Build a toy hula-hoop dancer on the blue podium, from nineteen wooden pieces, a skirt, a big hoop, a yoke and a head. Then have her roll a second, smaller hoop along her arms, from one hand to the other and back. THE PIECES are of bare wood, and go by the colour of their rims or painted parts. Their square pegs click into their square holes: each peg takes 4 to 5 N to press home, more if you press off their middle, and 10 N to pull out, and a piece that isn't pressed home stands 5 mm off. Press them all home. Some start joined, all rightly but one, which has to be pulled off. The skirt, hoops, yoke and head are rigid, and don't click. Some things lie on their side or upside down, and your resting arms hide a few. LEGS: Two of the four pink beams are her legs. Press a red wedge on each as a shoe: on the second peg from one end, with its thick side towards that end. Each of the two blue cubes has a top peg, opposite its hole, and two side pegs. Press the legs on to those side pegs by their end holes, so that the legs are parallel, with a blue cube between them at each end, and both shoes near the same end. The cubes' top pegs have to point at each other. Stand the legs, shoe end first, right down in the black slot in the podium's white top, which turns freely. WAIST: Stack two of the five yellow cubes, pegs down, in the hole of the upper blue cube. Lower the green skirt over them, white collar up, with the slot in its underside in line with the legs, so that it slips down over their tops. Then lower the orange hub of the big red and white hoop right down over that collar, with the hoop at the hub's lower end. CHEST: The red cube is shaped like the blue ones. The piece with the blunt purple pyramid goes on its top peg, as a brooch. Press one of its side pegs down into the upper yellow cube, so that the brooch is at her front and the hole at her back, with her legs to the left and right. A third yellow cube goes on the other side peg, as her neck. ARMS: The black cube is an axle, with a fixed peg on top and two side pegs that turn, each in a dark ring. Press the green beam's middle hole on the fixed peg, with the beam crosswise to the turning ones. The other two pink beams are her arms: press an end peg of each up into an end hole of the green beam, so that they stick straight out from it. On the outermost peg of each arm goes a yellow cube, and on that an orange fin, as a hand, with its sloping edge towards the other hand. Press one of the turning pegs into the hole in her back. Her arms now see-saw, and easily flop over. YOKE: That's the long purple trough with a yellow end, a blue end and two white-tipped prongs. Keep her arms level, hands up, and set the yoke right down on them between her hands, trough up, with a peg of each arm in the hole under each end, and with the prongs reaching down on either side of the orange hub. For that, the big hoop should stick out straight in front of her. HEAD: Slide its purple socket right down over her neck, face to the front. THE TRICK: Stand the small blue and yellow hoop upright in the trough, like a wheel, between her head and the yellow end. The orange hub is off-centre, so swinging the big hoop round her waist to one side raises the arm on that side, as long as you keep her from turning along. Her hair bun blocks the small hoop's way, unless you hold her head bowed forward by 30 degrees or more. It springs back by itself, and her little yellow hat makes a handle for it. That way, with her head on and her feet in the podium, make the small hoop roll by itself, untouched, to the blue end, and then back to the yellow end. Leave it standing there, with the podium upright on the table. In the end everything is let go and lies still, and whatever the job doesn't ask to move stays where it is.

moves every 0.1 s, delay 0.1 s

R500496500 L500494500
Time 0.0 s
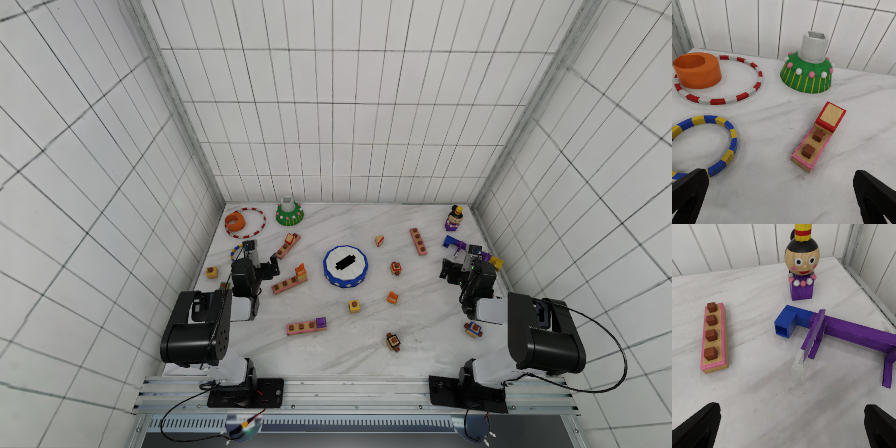C550 R605705379516543589598504480093 L434701382501535593599490502092

R500491500 L500489500
R500484500 L500478501
R501475502 L501467502
R501468503 L502462503501501501500
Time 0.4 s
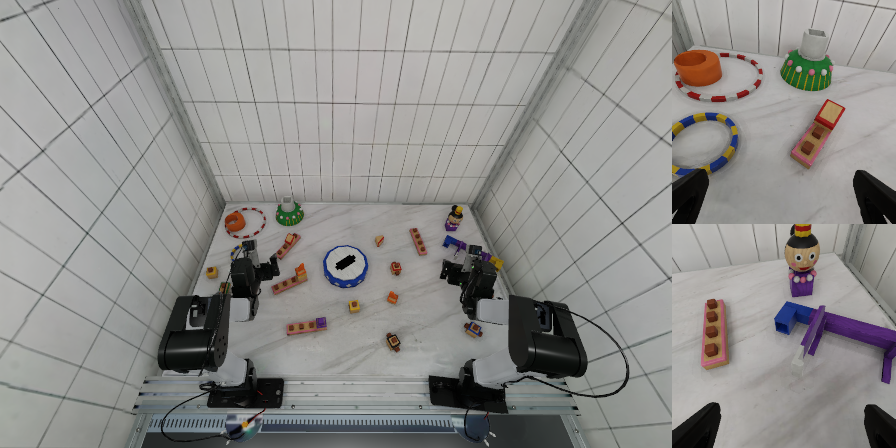C550 R605704378516545588598504480093 L434699381501537593599490503092

R501467503 L504465501499502501500
R500472500 L508478496494504503463
R499477499 L512488491490507505463
R499483498 L519499487487510507480
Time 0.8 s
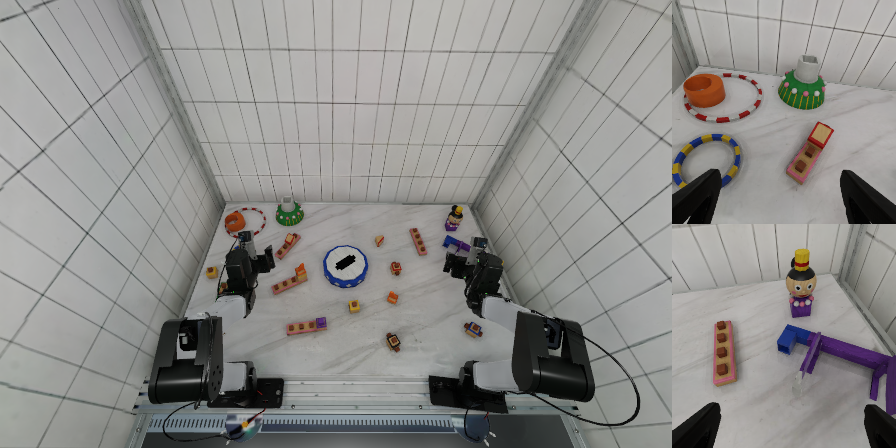C550 R605695379516542589598504480093 L434689382501535594599490502076

R499486498 L524505484485513509500
R500490499 L528508482484516510500
R500491500 L529509480484517511500
R500491501 L529507478484518511500
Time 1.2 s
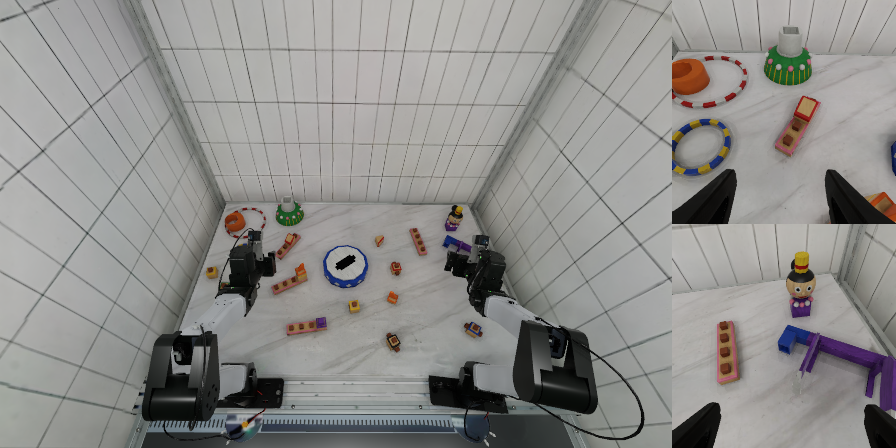C550 R605692378516544588598504480093 L440690377508549587600498492056

R500490502 L530507477485519512500
R500489503 L530507476485520512500
R500488503 L529507475485521513500
R500488503 L528506473485521513500
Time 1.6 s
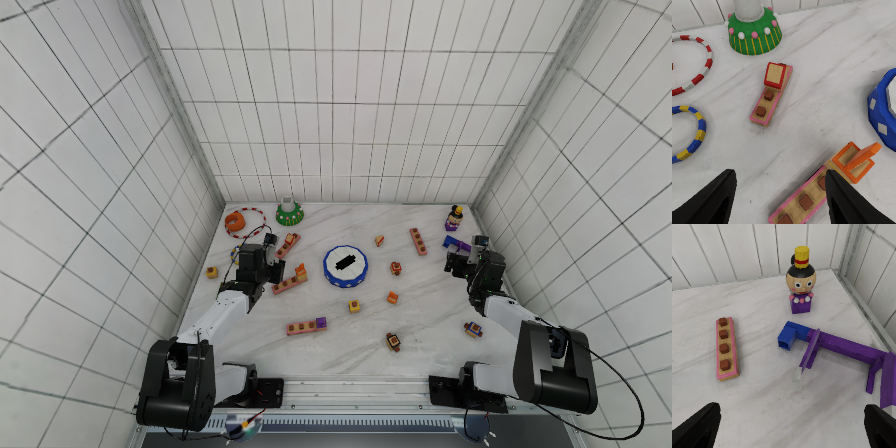C550 R605693378516546588598504480093 L449693370516564575596506474056

R501488503 L528505473485521513500
R501488503 L527506472485521513500
R501488503 L526507471485521513500
R500488503 L523509471485521514500
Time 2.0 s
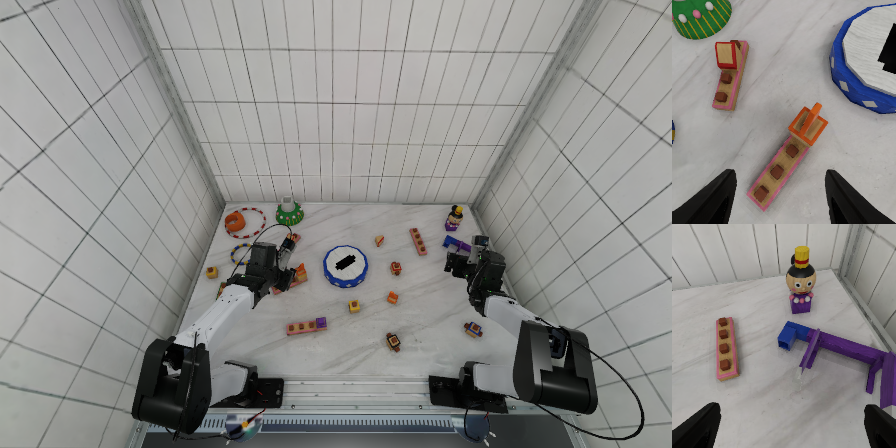C550 R605693378516546588598504480093 L458695363523576562587512453056

R500488503 L522510470485521514500
R500488503 L520509470485521515500
R500488503 L519508470486521515500
R500488503 L518507470486521515500
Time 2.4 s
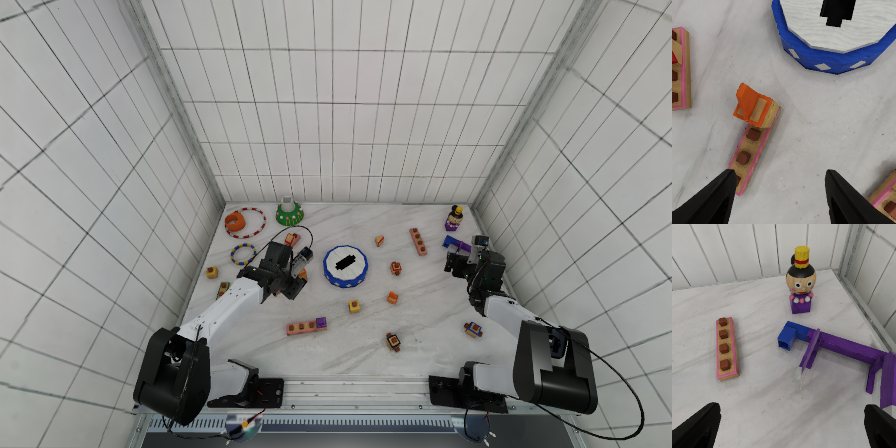C550 R605693378516546588598504480093 L466698354524586545573514434056

R501488503 L517507470487521515500
R501492502 L516506470487521515500
R500497501 L516505470487521515500
L515504470487521514500
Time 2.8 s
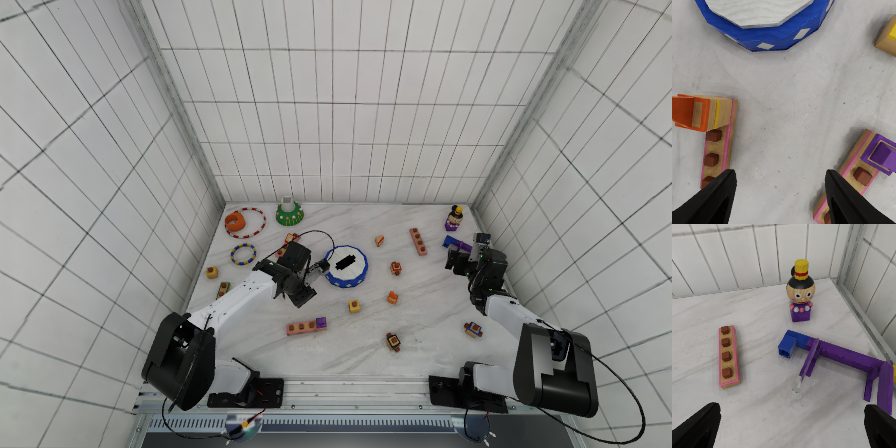C550 R605690378516543589598504480093 L473700346520594529555514418056

L514504470487521514500
L512504469487521515500
L511504469487521515500
L505502477490515511500
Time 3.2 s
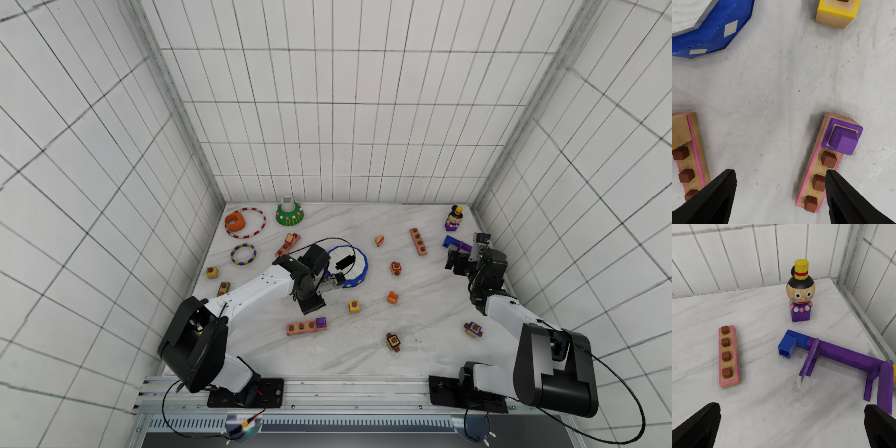C550 R605690378516543589598504480093 L479702339513598515534509406056

L502503480491513510500
L501504481492512510500
L503504483493511509500
L502505486494509507500
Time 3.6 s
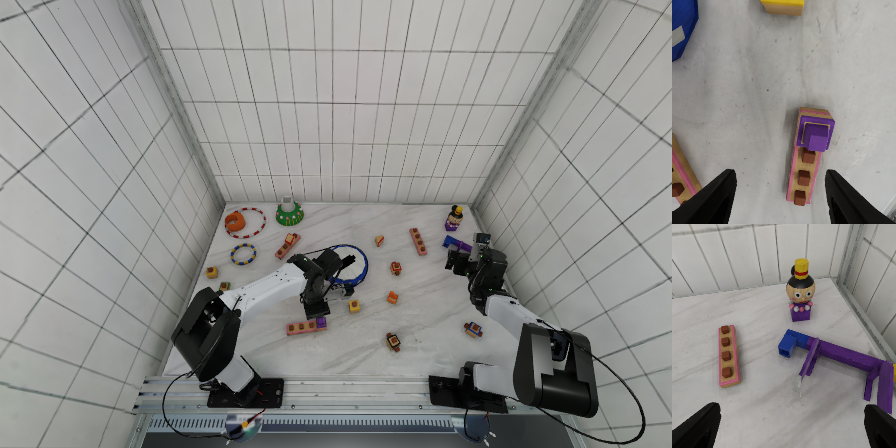C550 R605690378516543589598504480093 L482703334506600506520505402056

L499505490495506505500
L498505493496505505500
L499506492497505504500
L499504493497504504500
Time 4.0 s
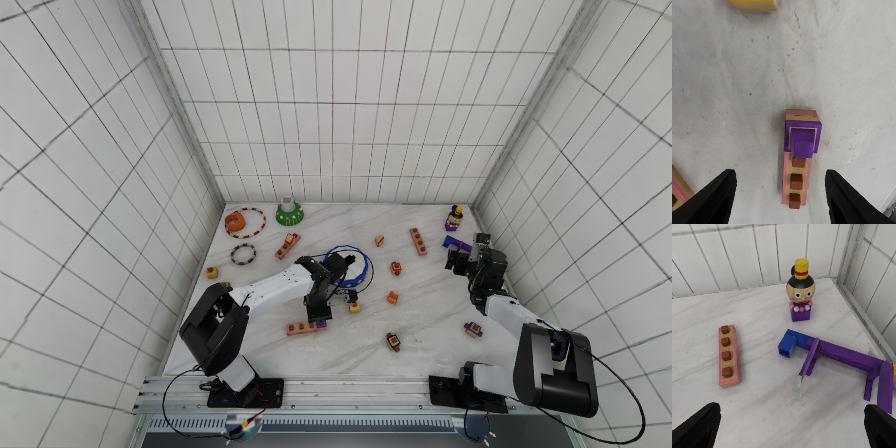C550 R605690378516543589598504480093 L483706332503600503515502401056

L498505494498503503500
L497508495498502503500
L497508495498502503500
L496507494497502503500
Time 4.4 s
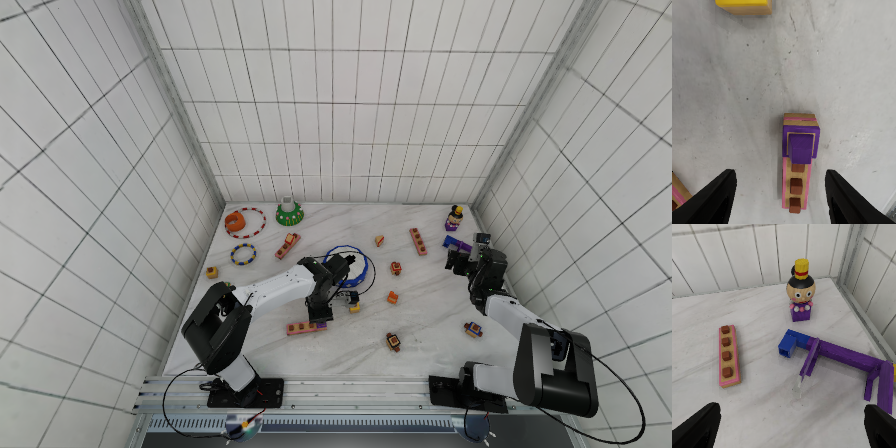C550 R605690378516543589598504480093 L484707332503600503513503401056

L495506493497502503500
L495504493497502503500
L495504493497502503500
L495503493497502503500
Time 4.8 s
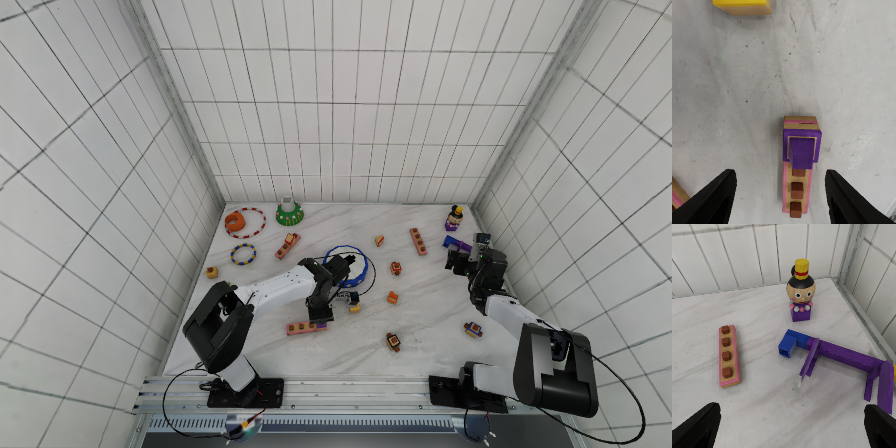C550 R605690378516543589598504480093 L484708332503600503513503401056

L495503493497501503500
L495503493497501503500
L494503493497501503500
L495503493497501503500
L494503493497501503500
L494503493497501503500
L494503493497501503500
L494503493497501503500
L494511489496501504500
L494518487496500504500
L496517489496500503500
L499516494
L501513499
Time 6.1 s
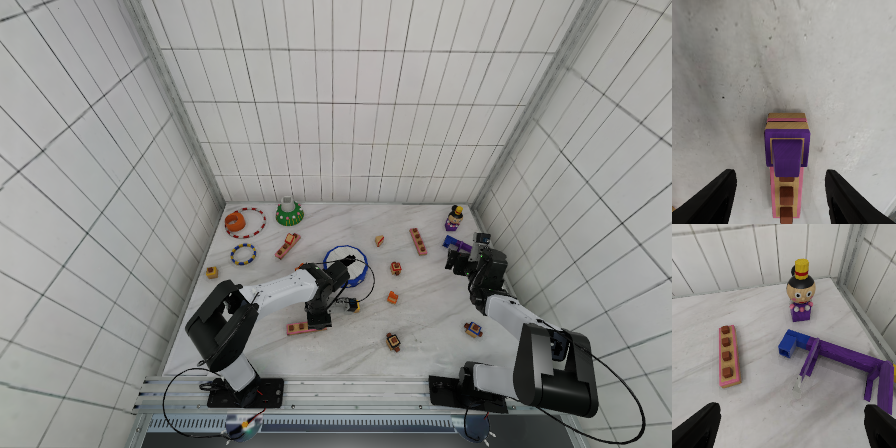C550 R605690378516543589598504480093 L482712329499600500511500401056

L501514499
L501513499
L502509499
L502508500
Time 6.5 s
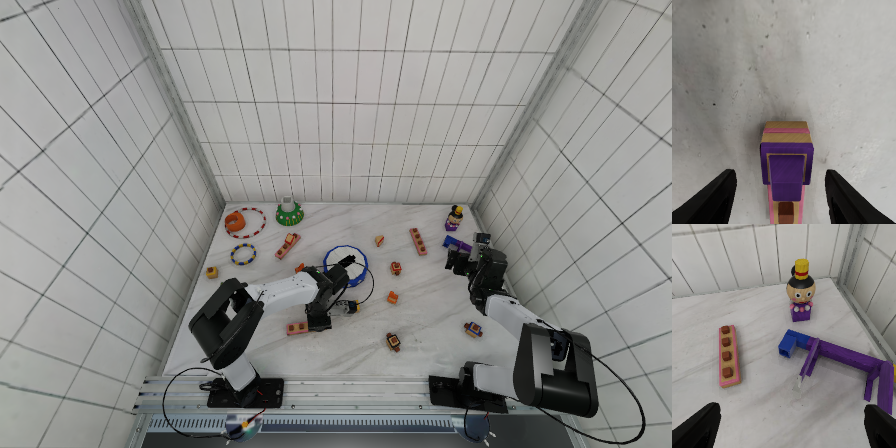C550 R605690378516543589598504480093 L482716329499600500511500401056

L501508499
L500507498
L500508498
L500508498
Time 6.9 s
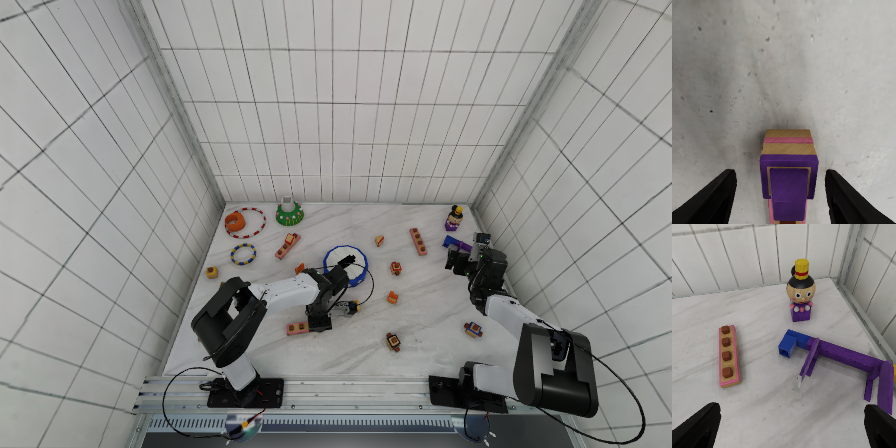C550 R605690378516543589598504480093 L482718329500600500511500401056

L500507498
L500505498
L500502498
L500502498
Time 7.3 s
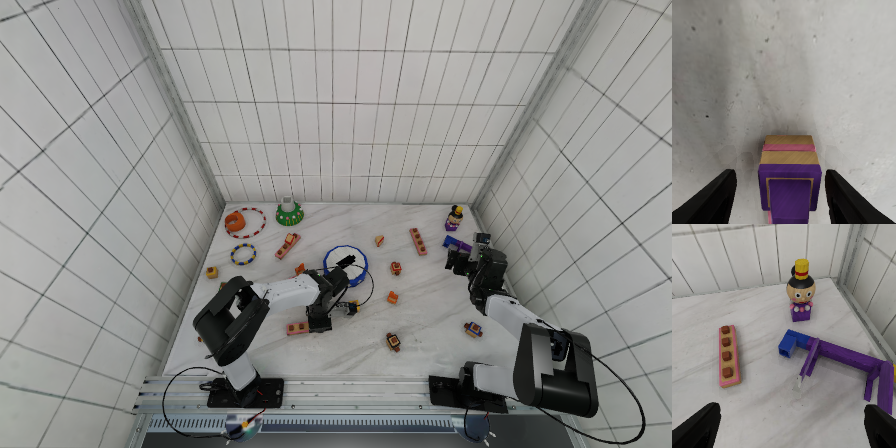C550 R605690378516543589598504480093 L482719329500600500511500401056

L499502497
L499501497
L499501497
L499501497
L499501497
L499501497
L499501497
L499501497
L499501497
L499501497
L499501497
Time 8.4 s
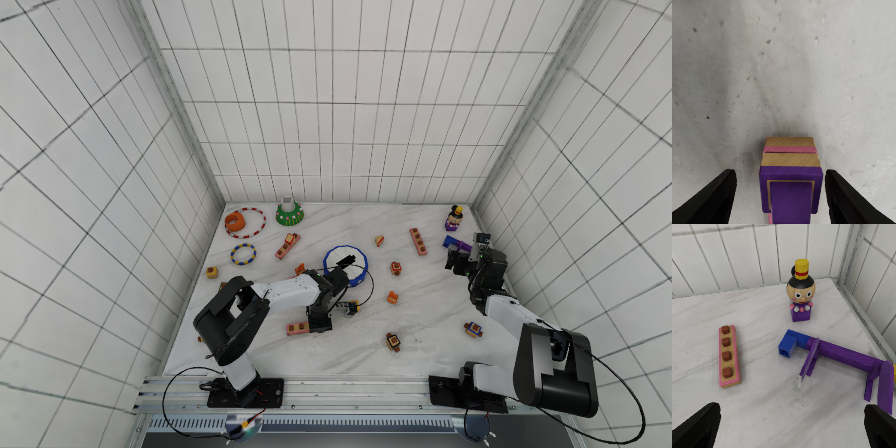C550 R605690378516543589598504480093 L483720329500600500512500401056

L499501497
L500500498
L500500498499500501460
L500500498499500500460
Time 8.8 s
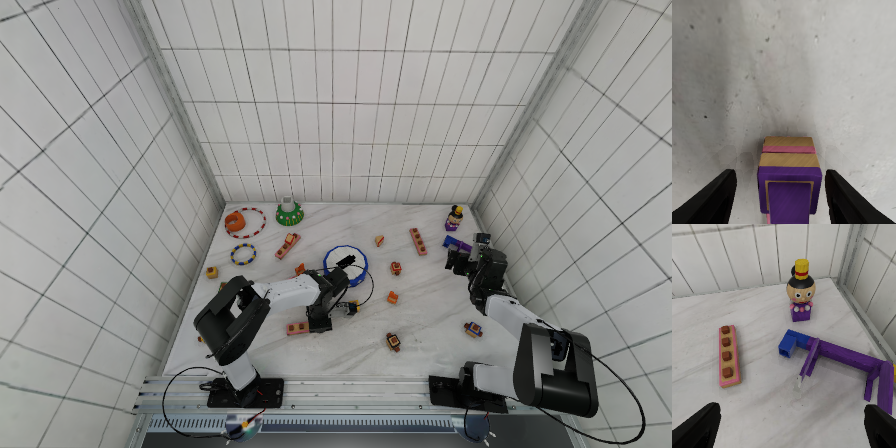C550 R605690378516543589598504480093 L482720329499600500512500401047

L500499499500500500463
L500499500500501500470
L500499500500501500470
L500499500500501500470
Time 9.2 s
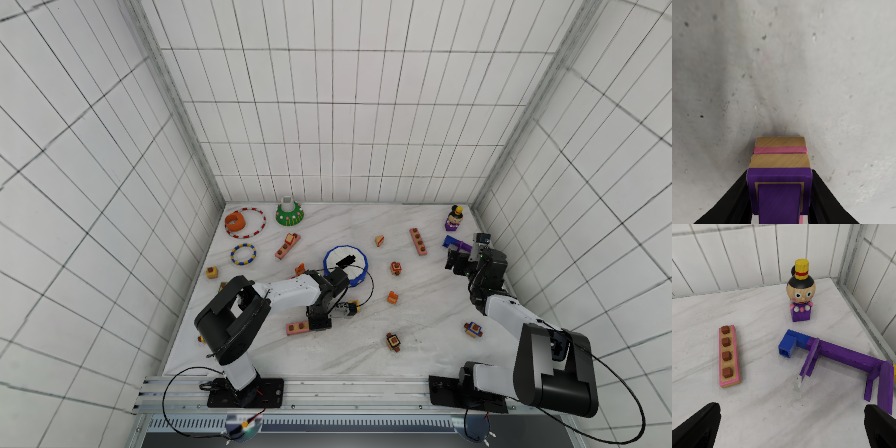C550 R605690378516543589598504480093 L482720329499600499512500401031

R494496498500496501463 L501492500
R487491495501493502463 L501484500
R475484491502486504480 L501473501500500499490
R467477488503482505500 L503463504501499497490
